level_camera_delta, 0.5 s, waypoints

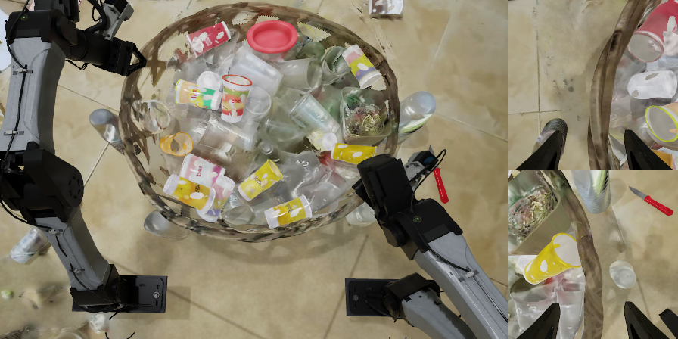R 255 773 149, 18 87 46, 73 19 -65, 62. L -282 728 425, 39 87 31, 87 -23 -43, 61. Camera 1085, -1 97 23, 100 2 0

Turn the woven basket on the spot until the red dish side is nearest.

R501497503503502500499 L505494503503502499499
